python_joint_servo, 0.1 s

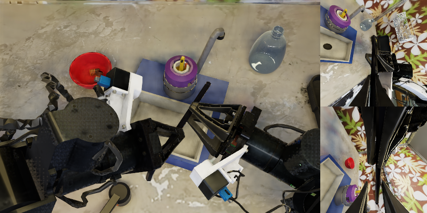R joints 31 62 16 52 -27 -76, 240 -60 239, 50 86 8, 11 -16 98, 29. L joints -60 66 54 -15 0 -64, 193 -24 253, 44 -77 -46, -17 -58 80, 10. Camera 4 0 696, 48 0 -88, 0 -100 0
right.servo_j([0.541, 1.074, 0.287, 0.912, -0.479, -1.321])
right.gripper.move(0.029)
left.servo_j([-1.051, 1.144, 0.941, -0.261, -0.007, -1.123])
left.gripper.move(0.010)

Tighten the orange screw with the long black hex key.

right.servo_j([0.498, 0.973, 0.245, 0.867, -0.523, -1.313])
right.gripper.move(0.030)
left.gripper.move(0.000)
